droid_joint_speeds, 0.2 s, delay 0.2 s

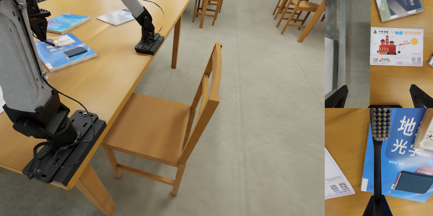R joints 39 127 114 -75 -2 57, 337 -26 100, 0 6 -100, -31 -95 -6, 11. L joints 14 77 97 -84 7 11, 272 358 310, 45 0 -89, 2 -100 1, 95. Camera -289 466 391, 17 -67 -72, -96 -28 3

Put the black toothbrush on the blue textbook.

[0.01, 0.06, -0.25, 0.20, 0.01, 0.03, 0.96, 0.00, 0.00, 0.00, 0.00, 0.00, 0.00, 0.00]
